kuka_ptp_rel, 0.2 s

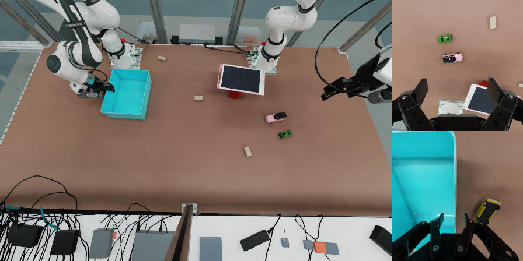R joints -5 -10 1 -161 6 135 -7, 294 -537 87, -25 9 -96, -5 -100 -8, 60. L joints -2 2 0 -87 2 86 -9, 554 511 473, -3 4 -100, 11 -99 -4, 89. Camera 840 28 931, -32 0 -95, -2 100 1

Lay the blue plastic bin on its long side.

R: PTP_REL {A1 0.09, A2 -0.15, A3 0.10, A4 -0.17, A5 0.03, A6 0.23, A7 0.09}
R: GRIP(55.7)
